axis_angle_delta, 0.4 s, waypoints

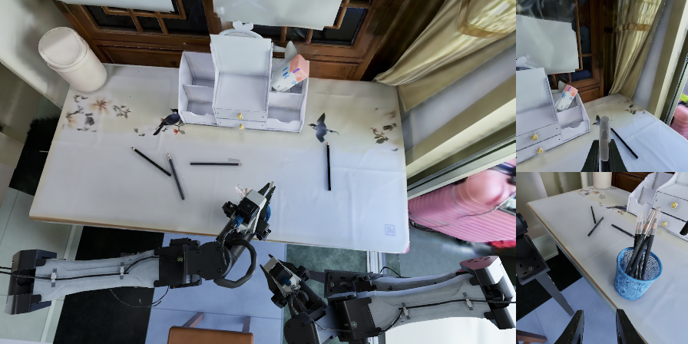R 46 -27 166, 59 69 -42, 76 -65 1, 30. L 189 -14 332, 86 -51 -1, -51 -86 1, 10. Camera 51 0 885, 30 2 -95, 8 -100 0

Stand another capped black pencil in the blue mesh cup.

right position: 0.0 0.0 0.0; rotation: -0.57 -0.76 -0.32 0.1; gripper: 3.0
left position: -0.2 0.9 -3.7; rotation: 0.63 -0.47 0.62 3.3; gripper: 0.3
